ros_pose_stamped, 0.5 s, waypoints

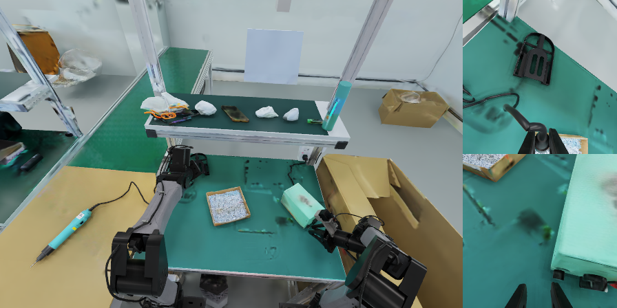R 274 -269 69, 51 61 -60, 76 -65 -2, 24. L 436 236 191, 73 2 -69, 41 -82 41, 15. Camera -94 55 858, 69 2 -72, 6 -100 3
right_pose: {position: {x: 0.2741, y: -0.2691, z: 0.0689}, orientation: {x: -0.814, y: -0.369, z: -0.404, w: 0.194}}
right_gripper: {position: 0.0238}
left_pose: {position: {x: 0.4365, y: 0.2361, z: 0.1907}, orientation: {x: 0.874, y: 0.282, z: 0.380, w: 0.110}}
left_gripper: {position: 0.0145}

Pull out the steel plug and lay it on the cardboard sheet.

right_pose: {position: {x: 0.2651, y: -0.2900, z: 0.0870}, orientation: {x: -0.880, y: -0.284, z: -0.362, w: 0.116}}
right_gripper: {position: 0.0326}
left_pose: {position: {x: 0.4186, y: 0.3089, z: 0.2465}, orientation: {x: 0.868, y: 0.237, z: 0.436, w: 0.024}}
left_gripper: {position: 0.0000}
